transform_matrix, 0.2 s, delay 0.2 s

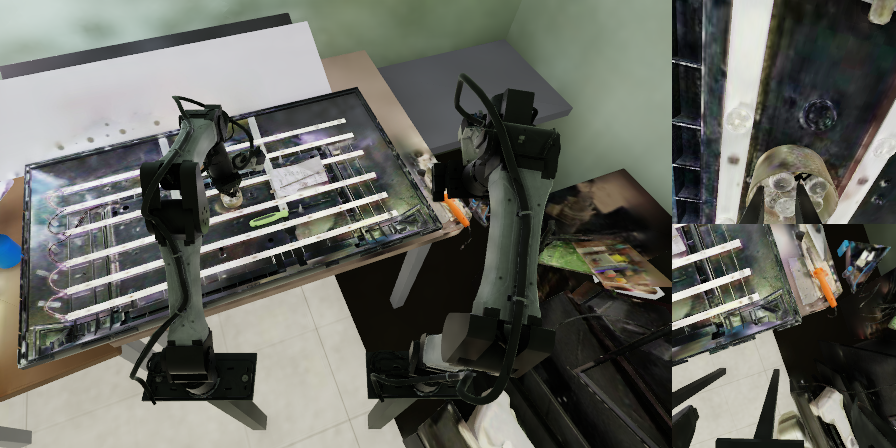R 273 -274 296, 43 0 -90, 2 -100 1, 92. L 467 227 32, 1 -6 -100, -85 -52 2, 18. Camera -171 -22 881, 53 -3 -85, -1 -100 2
right matrix: 0.902 0.018 0.431 0.273 0.021 -1.000 -0.003 -0.274 0.431 0.012 -0.902 0.296; gripper: 0.092
left matrix: 0.525 -0.851 0.010 0.467 -0.849 -0.524 -0.062 0.227 0.058 0.024 -0.998 0.032; gripper: 0.018

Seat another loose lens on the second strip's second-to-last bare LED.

right matrix: 0.902 0.016 0.432 0.273 0.020 -1.000 -0.004 -0.275 0.432 0.012 -0.902 0.297
left matrix: 0.526 -0.850 0.026 0.468 -0.848 -0.527 -0.059 0.228 0.064 0.009 -0.998 0.039; gripper: 0.011
